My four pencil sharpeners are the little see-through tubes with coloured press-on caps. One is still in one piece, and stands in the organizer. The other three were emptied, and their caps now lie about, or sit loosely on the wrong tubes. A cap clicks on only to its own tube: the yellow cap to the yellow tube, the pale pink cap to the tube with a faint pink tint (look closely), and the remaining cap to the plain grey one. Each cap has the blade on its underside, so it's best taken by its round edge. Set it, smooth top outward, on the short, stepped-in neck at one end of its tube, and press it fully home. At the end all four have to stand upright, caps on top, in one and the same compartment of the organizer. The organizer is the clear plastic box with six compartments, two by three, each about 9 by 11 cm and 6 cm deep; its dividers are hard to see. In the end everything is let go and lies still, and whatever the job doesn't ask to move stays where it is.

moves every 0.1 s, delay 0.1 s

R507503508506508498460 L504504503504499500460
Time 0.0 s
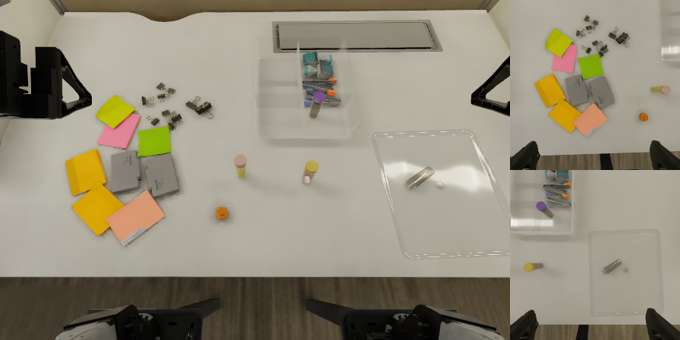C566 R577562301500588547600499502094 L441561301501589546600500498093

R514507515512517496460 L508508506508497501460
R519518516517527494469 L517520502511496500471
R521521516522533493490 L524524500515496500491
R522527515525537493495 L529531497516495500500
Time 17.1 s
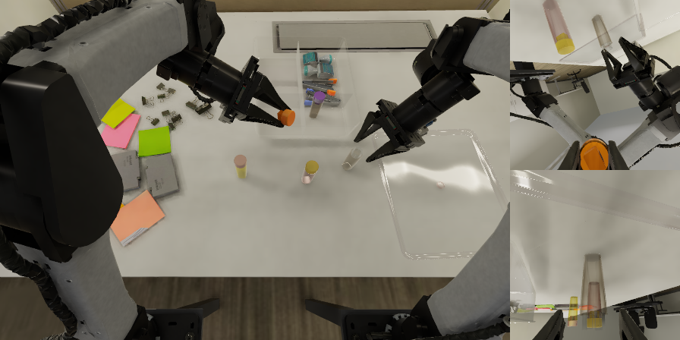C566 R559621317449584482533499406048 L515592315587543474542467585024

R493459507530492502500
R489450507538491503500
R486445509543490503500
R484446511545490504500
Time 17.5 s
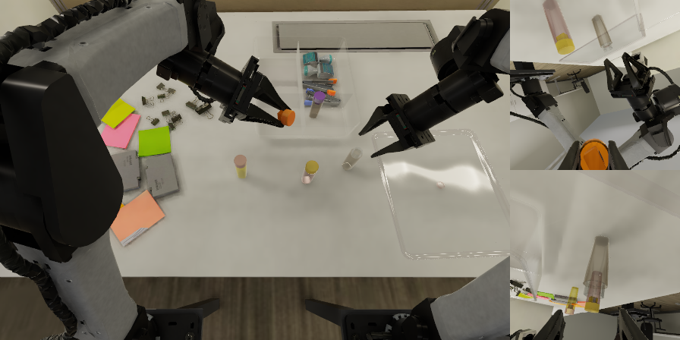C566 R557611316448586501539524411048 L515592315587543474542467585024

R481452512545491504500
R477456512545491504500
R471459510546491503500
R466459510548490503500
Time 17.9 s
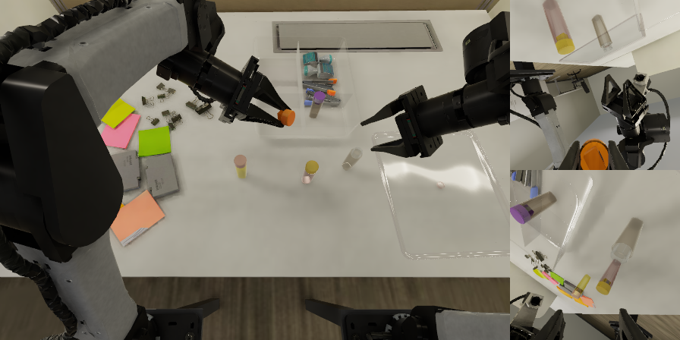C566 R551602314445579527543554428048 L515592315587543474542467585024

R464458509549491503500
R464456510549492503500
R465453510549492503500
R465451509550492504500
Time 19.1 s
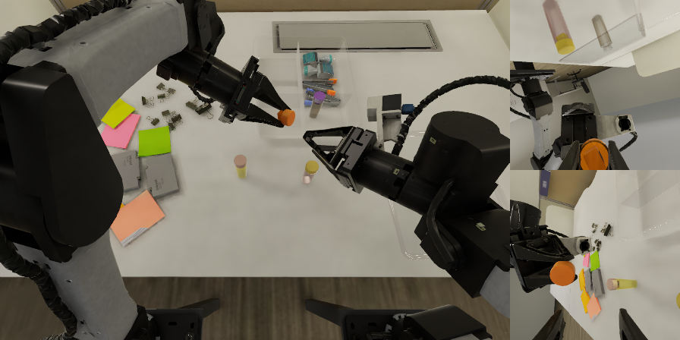C566 R523593306429534562545589504048 L515592315587543474542467585024

R495481508511501502500
R497480507510501502500
R498478505510500502500
R498479505510500501500
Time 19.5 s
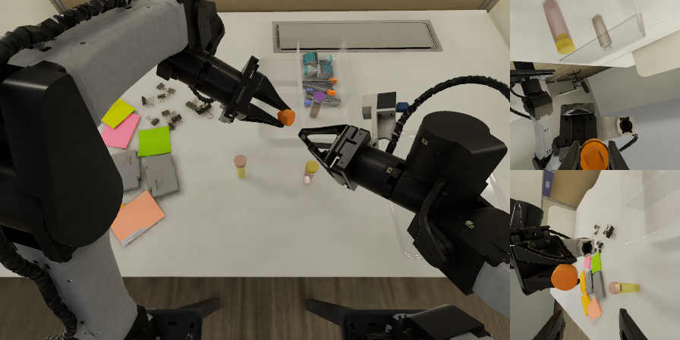C566 R522594307430533563546589504048 L515592315587543474542467585024

R498479505510500501500
R498479505510500501500
R498479505510500502500
R498479505510500502500
R498480504509500501500
R499482503508500501500
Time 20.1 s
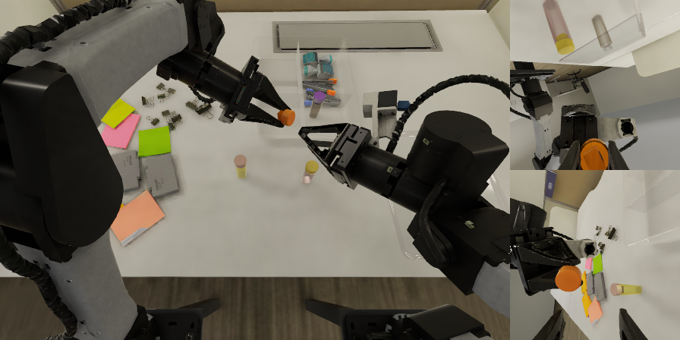C566 R522593307429532563545589506048 L515592315587543474542467585024

R499483503508500501500
R499483503508500501500
R499483503508500501500
R499483503508500501500
R499483503508500501500
R499484503507500501500
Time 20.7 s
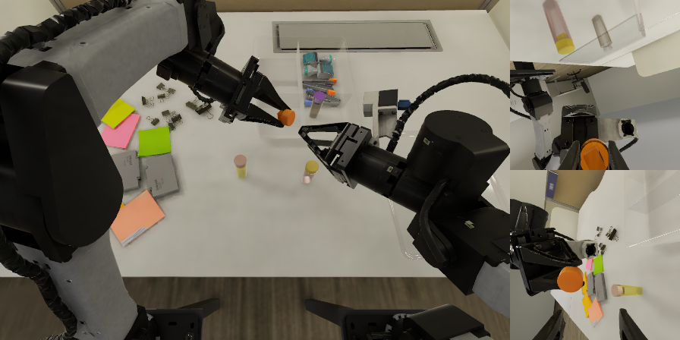C566 R522592308429531564545589507048 L515592315587543474542467585024

R499487502505500501500
R499490501504500500500
R499493501
R499493501
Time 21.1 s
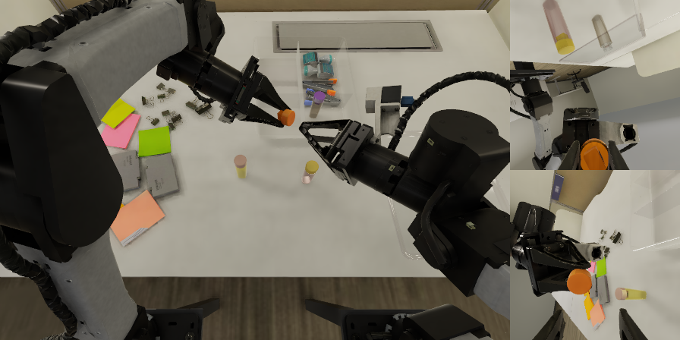C566 R522590308429528565544589509048 L515592315587543474542467585024

R500494501
R500494501
R500494501
R500494501
R500494501
R500494501
R499494501
R500494501
R500495501
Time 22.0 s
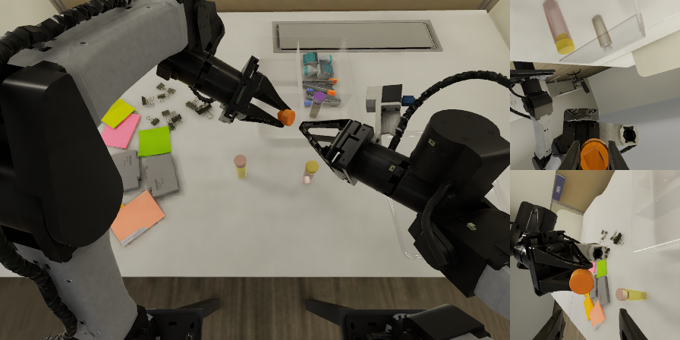C566 R522590308429528565545589511048 L515592315587543474542467585024

R499496501
R499496501
R499496501
R499496501
R500496501
R500496501
R499497501
R500498501
R500498501
R500498501
R499498501
R500498501
R499498501
R495495508
R491493513502501501500
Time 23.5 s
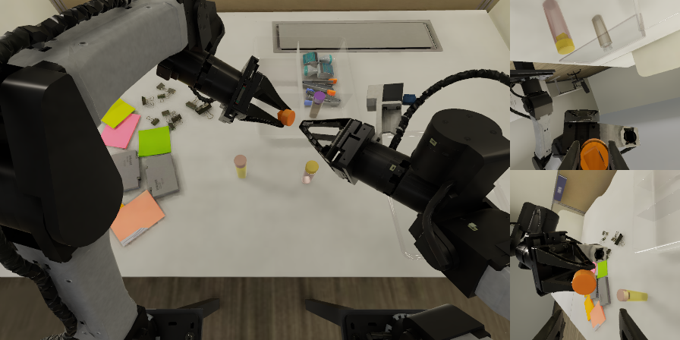C566 R521588308429527565545589512048 L515592315587543474542467585024

R491494513
R490500512
R491503511
R492503511
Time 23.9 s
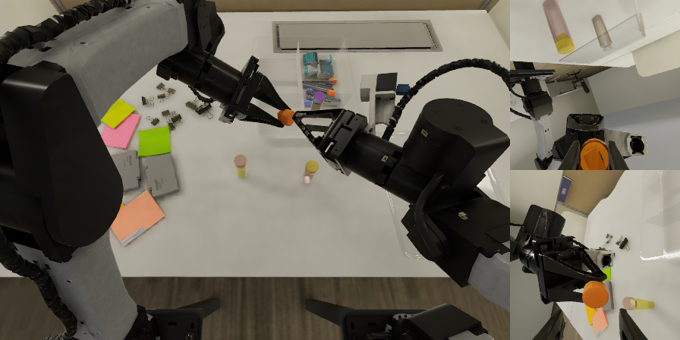C566 R518587312429525566545588514048 L515592315587543474542467585024

R493504510
R494504509
R494504508498501501500
R494505507497500501500
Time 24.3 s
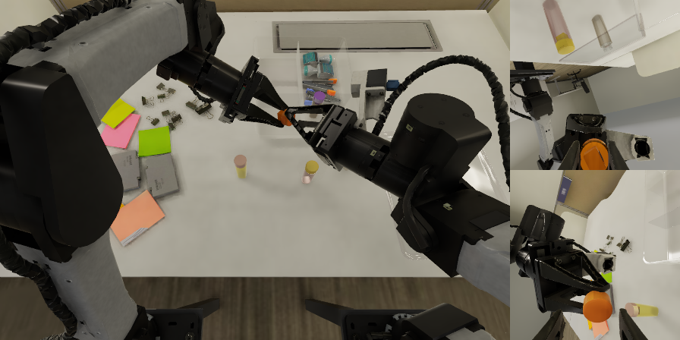C566 R516587314429525566545588514048 L515592315587543474542467585024

R495506506497500501500
R496506504497500501500
R498507501497500501500
R499506501497500501500
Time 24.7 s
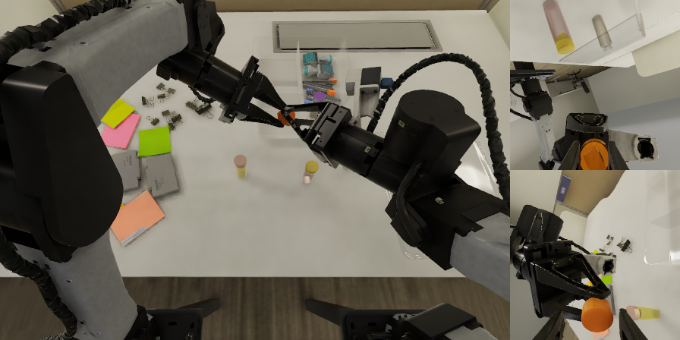C566 R515588315429526566545588514048 L515592315587543474542467585024

R499506501497501500500
R499506501497500500500
R499506501497500500500
R500506501496500500500
R500506501496500500500
R500506501496500500500
R500508500496501500500
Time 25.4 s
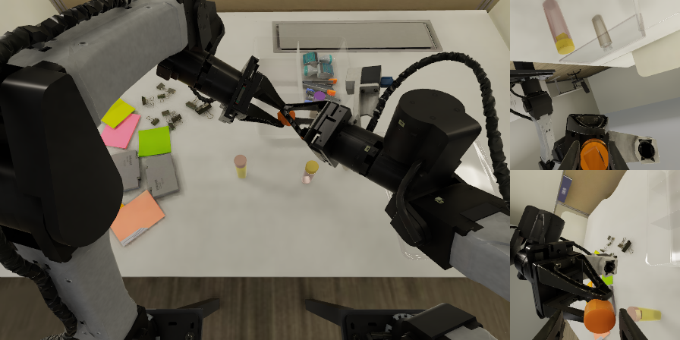C566 R515587315429525566545588515048 L515592315587543474542467585024

R500508500496501500500
R500508500496500500500
R500508500496500500500
R500508500496500500500
R500508500496500500500
R499509501497501500500
R498511502497501500500
R498512502497501500500
R498512501497500500500
R499509500
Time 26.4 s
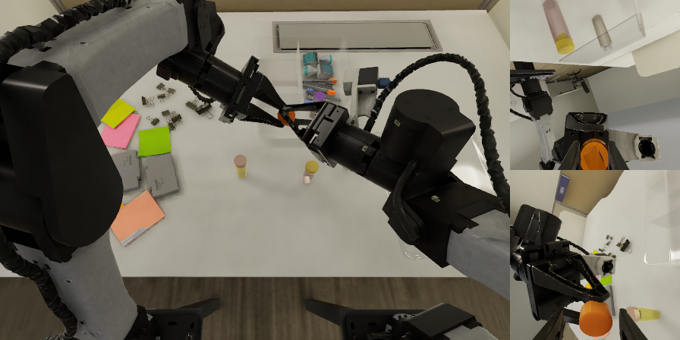C566 R514589315429526566545588514048 L515592315587543474542467585024

R500507500
R500507499
R500507499
R500507499
R500507499
R500507499
R500507499
R500506499
R500506499
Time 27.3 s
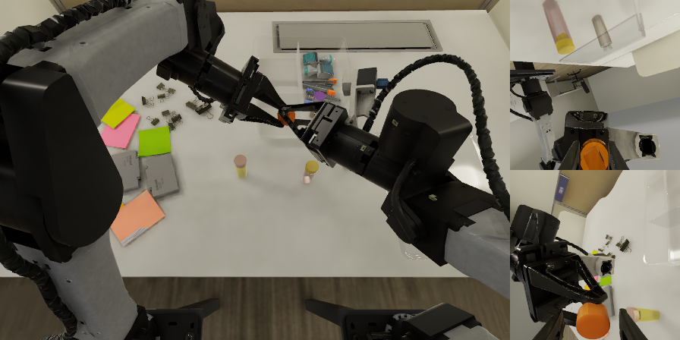C566 R514589315429526565545588513048 L515592315587543474542467585024

R500505499
R500504499
R500504499
R500504498
R500504498
R500504498
R500504498
R500504498
R500503499
hold
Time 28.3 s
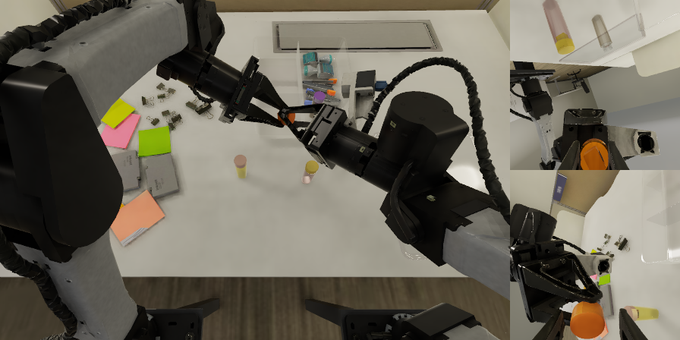C566 R514590315429527565545589512048 L515592315587543474542467585024

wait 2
R500498499500500500491
R501497498500500500491
R501497499500500500482
R501497499500500500482
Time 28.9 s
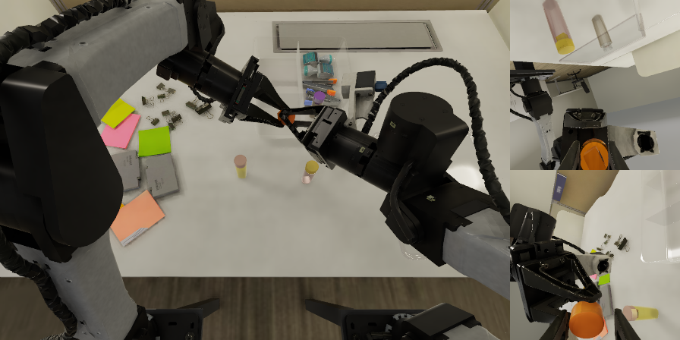C566 R514590315429527565545589512034 L515592315587543474542467585024

R501497499500500500482
R501499499499501500483
R501499499499501500483
R502499499499501500491
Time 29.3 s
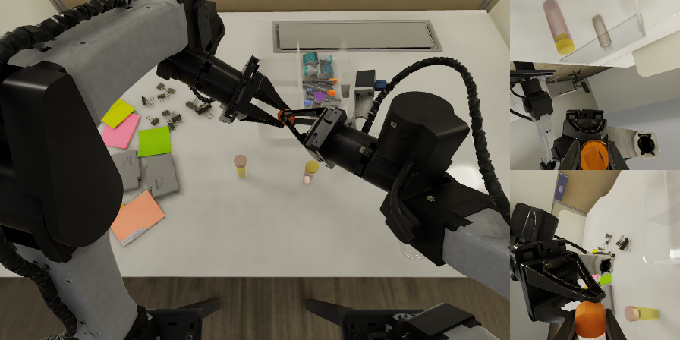C566 R514590315429526565544589513025 L515592315586543474542467585024

R502499499499501500491
R502499499499501500491
R502499499
R501499499
hold
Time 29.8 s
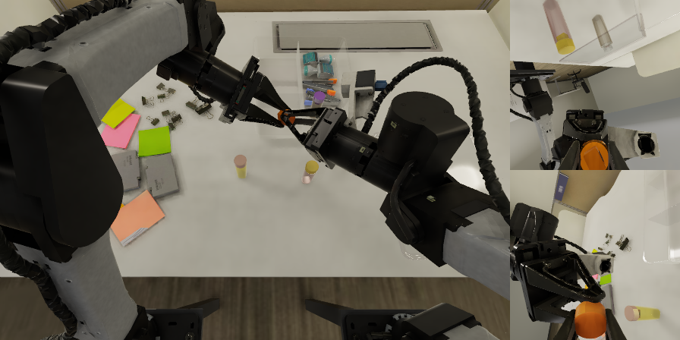C566 R514590315429527565544589512025 L515592315586543473542468585024

hold
hold
hold
L499500501501500500520
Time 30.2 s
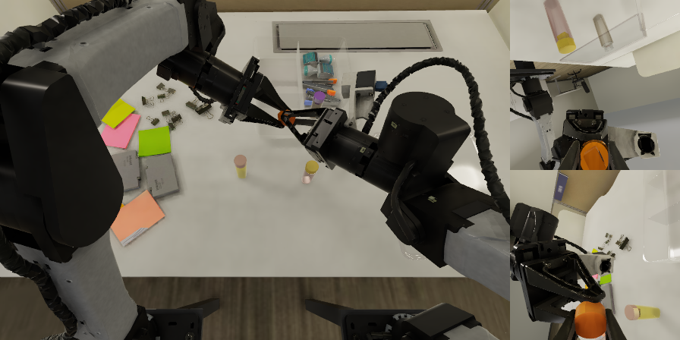C566 R514590315429527565544589512025 L515592315586543473542468585024

L499500501501500500520
L499500501501500500518
R500497500
R499496500
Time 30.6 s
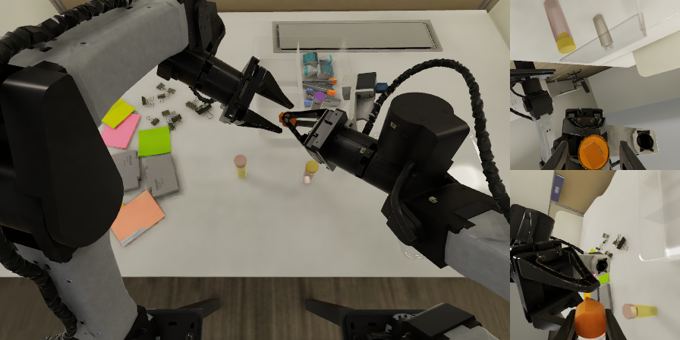C566 R514591315430528565545589510025 L515592315586543473542468585043

R499496500
R505498493500497499490
R511500486498496499490
R517501482497495496490
R520506480496494493490
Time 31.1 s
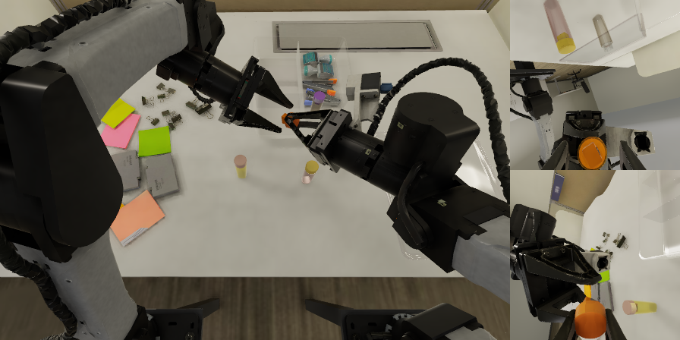C566 R517588313430529565545589510025 L515592315586543473542468585043

R522518482492492485490 L495503495505506503500
R524526484488489479490 L490507491509511507500
R529523489486488474490 L484509488515517511500
R532519490486487472490 L480512487519521515500
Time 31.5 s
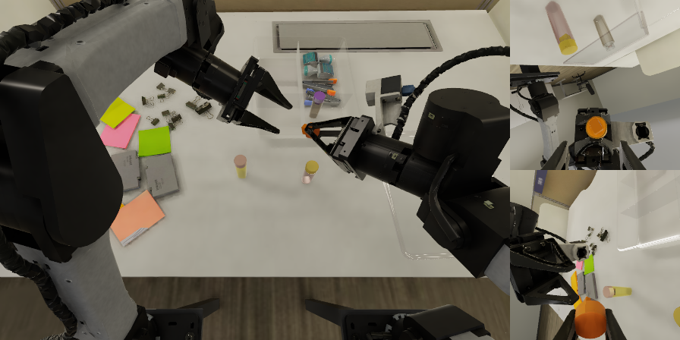C566 R526591310434545560559581504025 L513591314583548472549461578043

R534521490485486471490 L477517487521524517500
R535524488484486470490 L476519487522525518500
R537524489483487470490 L476522488523526519500
R539522490484488470490 L475521490524526519500
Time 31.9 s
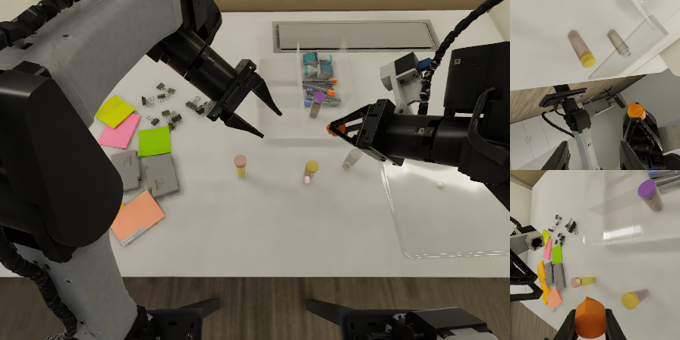C566 R537593311446569548579561502025 L506594312569566469569454556043

R540520492484489470490 L477516490526527519500
R541519493484489470490 L476512490527527519500
R538521496485490469490 L477513492527526519500
R537522499485491469490 L477516497527525519500
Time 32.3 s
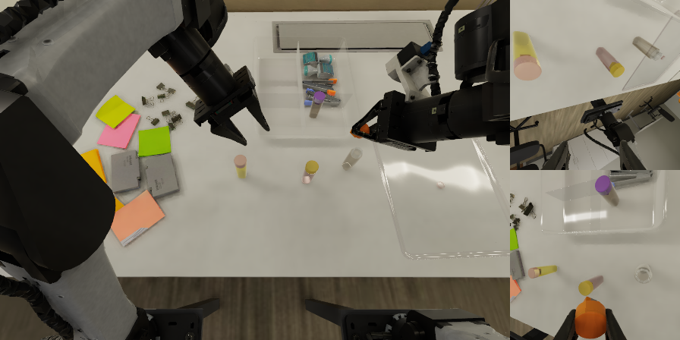C566 R549596312465587536593536503025 L501596308550583474586456524043

R530527501485492471490 L480520504527525519500
R523530504486492472490 L483522510528525519500
R513530504488492477490 L487523516529525519500
R508528505490493481490 L489523519530525518500
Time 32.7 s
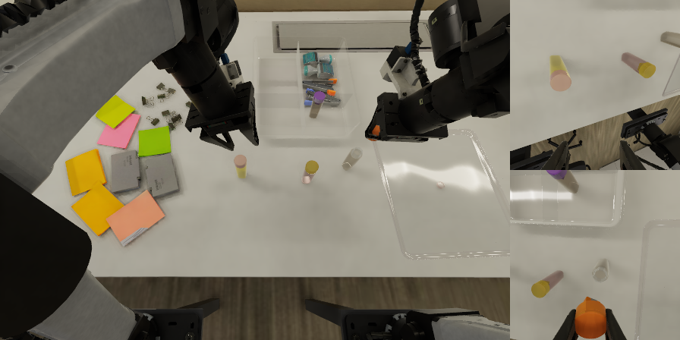C566 R555604314489597523599510508025 L496601307531594486594468493043

R505524504493495487490 L491522520529524517500
R503521504495497492490 L492521520528523517500
R502518502496498496490 L493518518524520515500
R501517500496498498490 L495515515521516513500
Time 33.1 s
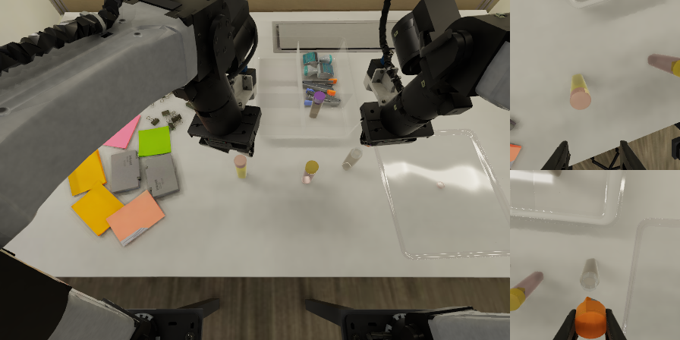C566 R556609315498598519599500511025 L494607307515599501593486465043

R500514497496499500490 L496511513516512509500
R500513495495499500490 L497508510512508507500
R499512495495499500490 L498506510509506505500
R499511496495499500490 L499505508507504505500
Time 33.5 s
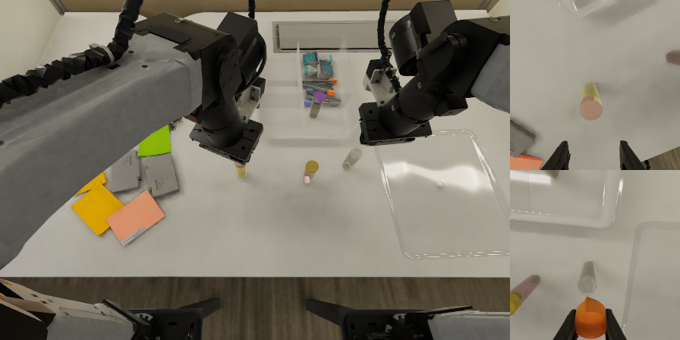C566 R556609316499598519599499511025 L493610308510599510589495455043

R499511496495499500490 L500504506505502504500
R499511496495499500490 L500503505503501503500
R499511496495499500490 L500502505503500502500
R499511496495499500490 L499502505503500502500
